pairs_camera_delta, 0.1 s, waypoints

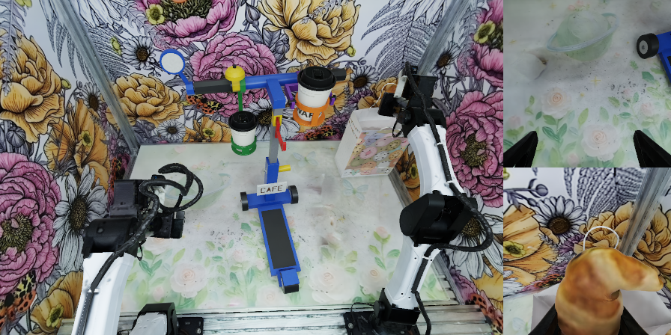R 460 -218 844, 20 -41 89, 98 17 -13, 45. L -235 140 694, 6 9 99, 99 9 -7, 94. Camera 860, 0 -64 -77

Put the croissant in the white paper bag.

R: position x=+4 y=+1 z=+19 rotation rx=-0.4 ry=-0.1 rz=-0.8 grip=-3 | L: position x=+0 y=+0 z=+0 rotation rx=-0.4 ry=-0.1 rz=-0.1 grip=+1
